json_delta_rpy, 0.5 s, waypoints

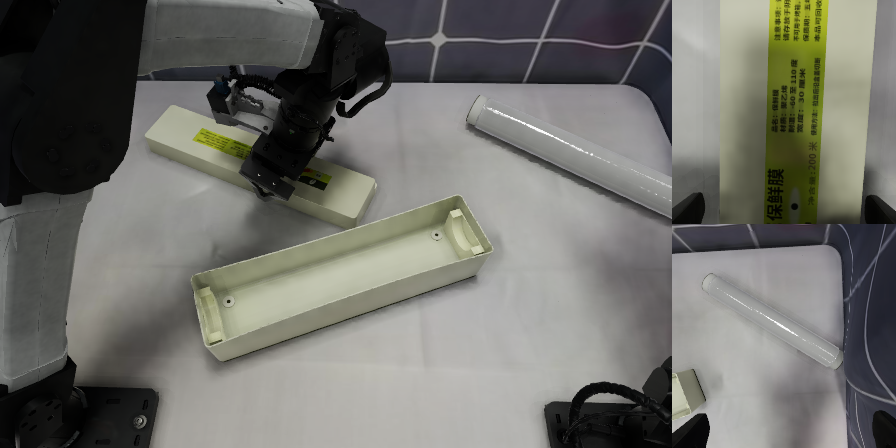R 278 -356 298, 45 2 -89, -1 -100 -3, 94. L 329 102 30, 12 32 -94, 92 -38 -1, 93. Camera -72 10 549, 52 2 -86, 3 -100 -1

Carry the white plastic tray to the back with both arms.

{"right": {"position": {"x": -10.8, "y": 46.5, "z": -31.0}, "rotation": {"roll": -0.4, "pitch": 3.1, "yaw": 5.0}, "grip": 0.45}, "left": {"position": {"x": -5.9, "y": 2.8, "z": 60.5}, "rotation": {"roll": 0.7, "pitch": 0.6, "yaw": -1.0}, "grip": 1.00}}
